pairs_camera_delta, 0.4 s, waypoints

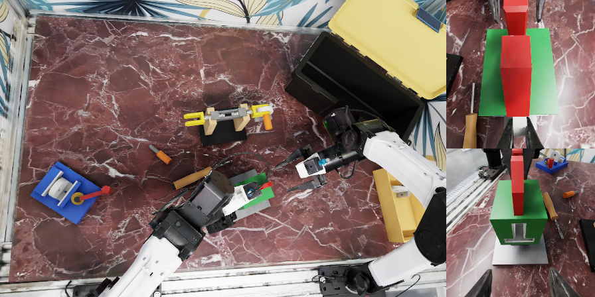R 157 73 803, -88 40 23, -37 -91 17, 59. L 16 124 759, 46 -4 89, 38 91 -16, 12. Camera 857, 17 -24 -96

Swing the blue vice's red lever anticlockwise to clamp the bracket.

R: position x=+0 y=+1 z=+0 rotation rx=-0.2 ry=+0.7 rz=+0.1 grip=+1 | L: position x=+2 y=-2 z=+0 rotation rx=+0.7 ry=-0.7 rz=-0.4 grip=-12
